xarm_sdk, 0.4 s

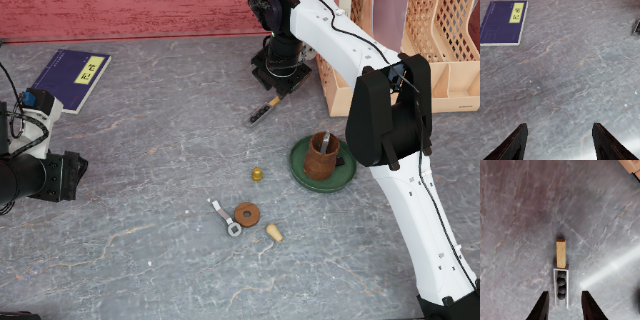R 493 -100 66, 17 4 -98, -70 -70 -15, 31. L 264 261 164, 67 -18 -72, -25 -97 0, 65. Camera -117 4 714, 56 -3 -83, -5 -100 0
right.set_servo_cartesian([492.7, -100.4, 65.8, -171.4, -5.4, -46.0])
right.set_gripper_position(280)
left.set_servo_cartesian([264.3, 260.5, 164.0, 179.6, -43.6, -14.3])
left.set_gripper_position(592)

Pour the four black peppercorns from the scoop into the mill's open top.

right.set_servo_cartesian([498.5, -100.1, 50.3, -171.6, -5.3, -45.8])
right.set_gripper_position(272)
left.set_gripper_position(581)
